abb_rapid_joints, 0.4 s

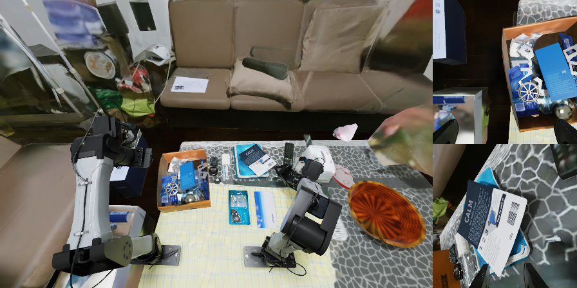R joints -32 89 43 -8 -40 22, 355 -325 97, 73 30 -61, -33 -63 -71, 34. L joints 13 76 96 -83 5 12, 274 274 308, 46 1 -89, -1 -100 -1, 92. Camera -89 -45 838, 64 4 -77, 2 -100 -3
T_ROB_R: MoveAbsJ [-32.1,89.2,43.4,-7.6,-40.2,22.5], vmax, fine, tool0;
T_ROB_R: g_MoveTo 33.6;
T_ROB_L: MoveAbsJ [12.6,76.0,95.7,-82.6,5.2,11.8], vmax, fine, tool0;
T_ROB_L: g_MoveTo 92.2;

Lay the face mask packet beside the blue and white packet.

T_ROB_R: MoveAbsJ [-34.6,101.9,38.4,19.9,-51.6,49.2], vmax, fine, tool0;
T_ROB_R: g_MoveTo 32.5;
